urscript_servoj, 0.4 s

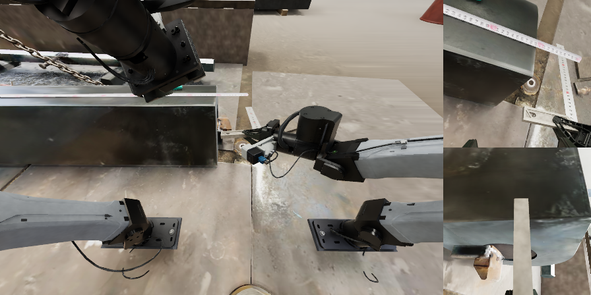R joints 44 77 25 35 -13 -79, 252 -5 250, 52 81 -27, 36 8 93, 11. L joints -53 71 96 -82 -28 -63, 215 146 439, 67 -11 -73, 20 -93 32, 57. Camera -53 66 584, 60 1 -80, 1 -100 -1
servoj([0.7628, 1.3382, 0.4342, 0.6190, -0.2310, -1.3725]) # right
rq_move(224) # right
servoj([-0.9236, 1.2365, 1.6770, -1.4259, -0.4911, -1.1062]) # left
rq_move(98) # left

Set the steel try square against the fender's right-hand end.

servoj([0.6789, 1.2646, 0.8030, 0.0272, -0.4018, -1.0886]) # right
rq_move(255) # right
rq_move(95) # left
